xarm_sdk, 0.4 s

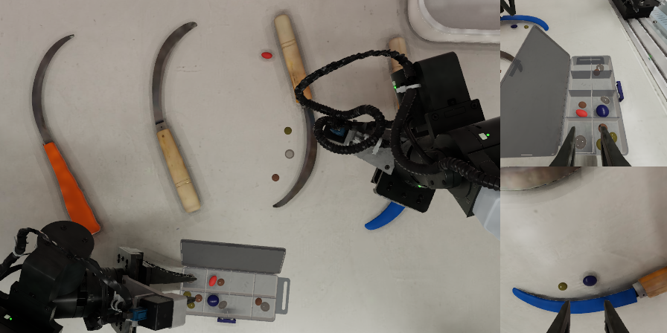R 322 -216 47, 3 -2 -100, 92 -39 4, 30. L 156 63 33, -6 -88 -47, -100 8 -3, 24. Camera 277 0 676, 7 -3 -100, 0 -100 4
right.set_servo_cartesian([321.5, -215.6, 47.3, 177.8, 0.1, 67.3])
right.set_gripper_position(270)
left.set_servo_cartesian([155.9, 63.4, 32.7, -176.9, -61.9, -97.5])
left.set_gripper_position(213)

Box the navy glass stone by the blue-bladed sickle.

right.set_servo_cartesian([326.4, -218.2, 26.6, 181.1, 0.3, 75.4])
right.set_gripper_position(274)
left.set_servo_cartesian([154.8, 64.5, 30.7, -177.8, -61.3, -96.3])
left.set_gripper_position(215)
